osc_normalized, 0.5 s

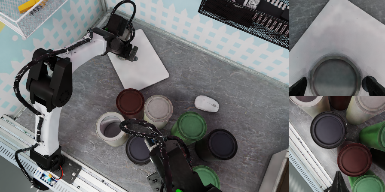R 167 -44 224, 18 27 -94, 84 -54 0, 0. L 550 326 35, 48 3 -88, 4 -100 -1, 99. Camera 135 5 762, 33 17 -93, 48 -88 2

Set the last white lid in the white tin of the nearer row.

[0.000, 0.000, 0.000, 0.000, 0.000, 0.000, 1.00, 0.001, 0.000, 0.009, 0.001, 0.004, 0.012, -0.77]
